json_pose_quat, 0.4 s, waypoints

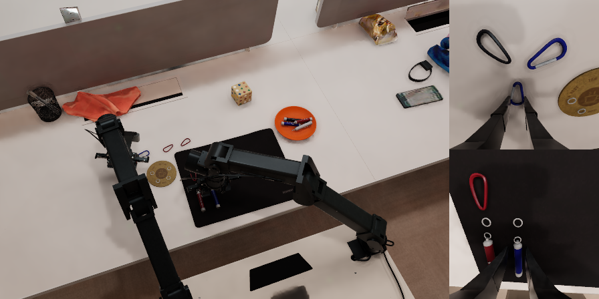R 320 104 19, 9 5 -99, -4 -100 -5, 24. L 498 353 12, 0 0 -100, -43 -90 0, 23. Camera -238 265 1246, 49 -17 -86, -33 -94 0
{"right": {"position": [0.320, 0.104, 0.019], "rotation": [0.026, -0.998, 0.022, -0.043], "gripper": 0.024}, "left": {"position": [0.498, 0.353, 0.012], "rotation": [0.000, 0.975, -0.222, 0.001], "gripper": 0.023}}

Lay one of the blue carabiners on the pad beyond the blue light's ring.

{"right": {"position": [0.321, 0.104, 0.022], "rotation": [0.024, -0.998, 0.022, -0.049], "gripper": 0.025}, "left": {"position": [0.497, 0.351, 0.008], "rotation": [0.004, 0.975, -0.222, -0.002], "gripper": 0.015}}
